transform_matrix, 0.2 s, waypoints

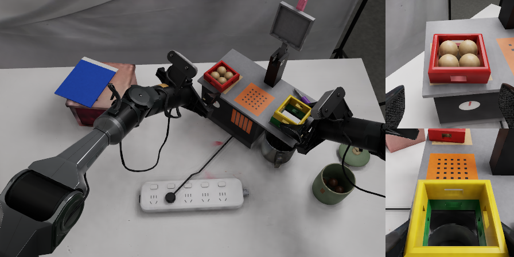R 430 -231 172, 57 62 -53, 74 -67 0, 63. L 524 -25 174, 59 -63 -50, -73 -68 -1, 87. Camera 8 6 847, 51 -1 -86, -2 -100 0
right matrix: 0.354 0.738 0.575 0.430 0.393 -0.675 0.625 -0.231 0.849 0.005 -0.528 0.172; gripper: 0.063
left matrix: 0.338 -0.731 0.593 0.524 -0.370 -0.683 -0.630 -0.025 0.865 -0.006 -0.501 0.174; gripper: 0.087

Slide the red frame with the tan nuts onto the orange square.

right gripper: 0.053
left matrix: 0.327 -0.748 0.578 0.521 -0.378 -0.664 -0.645 -0.029 0.866 -0.008 -0.500 0.177
